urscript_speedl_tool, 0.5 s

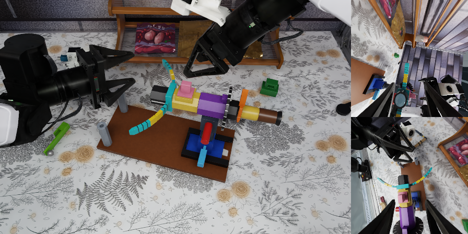R 43 348 375, -62 78 7, 40 23 89, 60. L -93 405 416, 83 16 53, 5 -97 22, 60. Camera 590, 1 81 59, 100 -1 0

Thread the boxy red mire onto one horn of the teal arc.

speedl(in_tool([0.018, 0.052, -0.050, 0.11, 0.55, 0.36]), a=5) # right
rq_move(95) # right
speedl(in_tool([0.092, -0.018, -0.014, 0.31, 0.55, -0.29]), a=5) # left
rq_move(92) # left
